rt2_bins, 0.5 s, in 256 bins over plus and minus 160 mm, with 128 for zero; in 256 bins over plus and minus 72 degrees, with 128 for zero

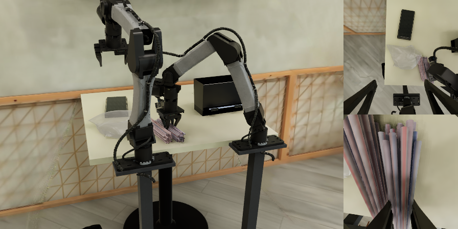R 229 59 25, 4 2 -100, 21 -98 -1, 30. L 275 275 317, 46 0 -89, 0 -100 1, 93. Camera -1004 455 613, 88 -29 -37, -31 -95 0

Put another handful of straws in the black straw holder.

0 132 100 200 126 129 104 255 128 128 128 128 128 128 0
